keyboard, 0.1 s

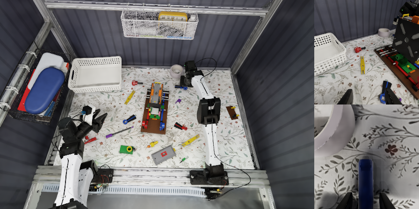R 214 961 700, -2 90 44, 100 6 -7, 36. L -268 779 377, 51 24 83, 85 0 -53, 42. Camera 981, 1 88 48, 100 -2 0

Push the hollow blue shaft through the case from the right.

R> x19
